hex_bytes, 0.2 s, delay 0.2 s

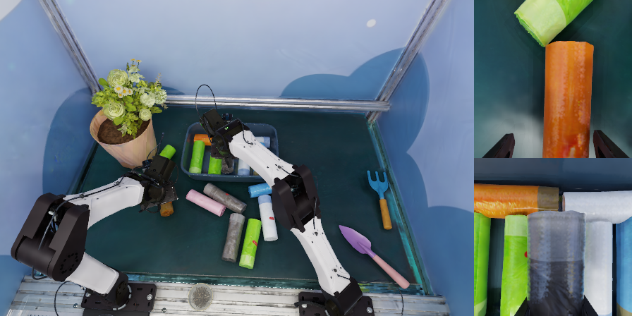R -37 771 555, 0 89 45, 100 1 -3, 37. L -271 830 412, -17 91 37, 93 3 36, 72. Camera 870, -1 82 57, 100 1 0

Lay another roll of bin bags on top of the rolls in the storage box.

8407FC87A80B805803B8D80C8057FE8008008003B4
